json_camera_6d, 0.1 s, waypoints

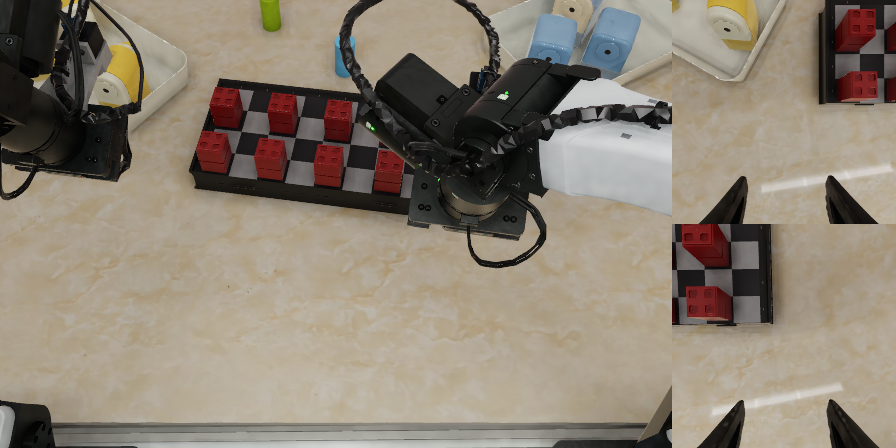R 128 -16 683, 11 13 99, 98 14 -13, 56. L -252 -73 710, 9 11 99, 99 12 -10, 56. Camera 713, -1 -52 -85
{"right": {"position": [0.128, -0.016, 0.683], "rotation": [0.153, -0.981, 0.117, 0.982, 0.138, -0.127], "gripper": 0.056}, "left": {"position": [-0.252, -0.073, 0.710], "rotation": [0.130, -0.987, 0.094, 0.988, 0.121, -0.098], "gripper": 0.056}}

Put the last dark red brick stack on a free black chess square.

{"right": {"position": [0.136, -0.019, 0.673], "rotation": [0.129, -0.986, 0.108, 0.987, 0.117, -0.108], "gripper": 0.056}, "left": {"position": [-0.252, -0.074, 0.710], "rotation": [0.129, -0.987, 0.096, 0.989, 0.120, -0.088], "gripper": 0.056}}
